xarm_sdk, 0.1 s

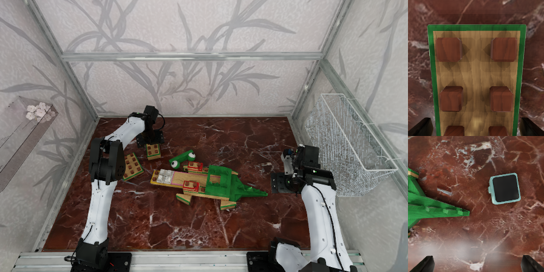R 229 -347 171, 42 -1 -91, -1 -100 0, 79. L 529 210 28, 24 7 -97, 26 -97 0, 82. Camera -130 -57 876, 64 0 -77, 0 -100 -1
right.set_servo_cartesian([229.0, -346.9, 170.9, 179.8, -24.6, -0.5])
right.set_gripper_position(717)
left.set_servo_cartesian([528.9, 210.2, 27.7, -179.9, -14.5, 14.8])
left.set_gripper_position(742)

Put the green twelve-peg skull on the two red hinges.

right.set_servo_cartesian([229.0, -347.0, 170.9, 179.8, -24.6, -0.5])
right.set_gripper_position(713)
left.set_servo_cartesian([523.9, 209.5, 31.9, -179.7, -14.0, 14.7])
left.set_gripper_position(745)
